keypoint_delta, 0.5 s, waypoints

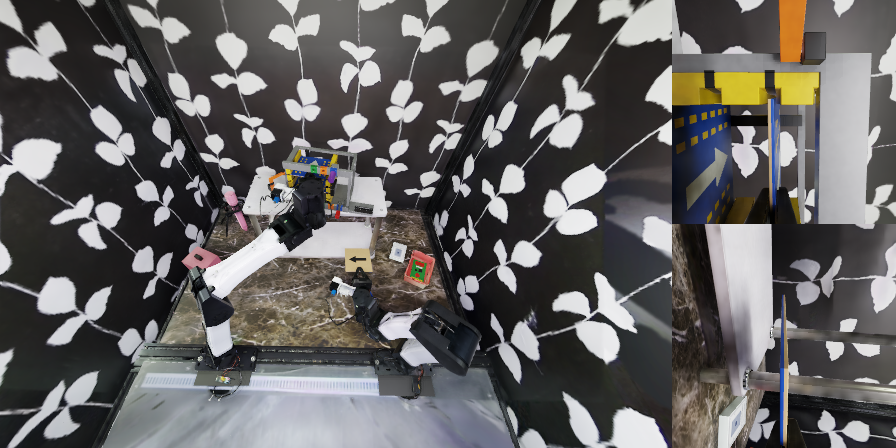R 107 777 411, 0 15 99, 0 -99 15, 3. L -74 441 558, -16 0 99, -1 -100 0, 3. Camera 908, 2 77 64, 100 -2 0

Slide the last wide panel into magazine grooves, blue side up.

R501501500497493501497502499 L500502502498477500498520501
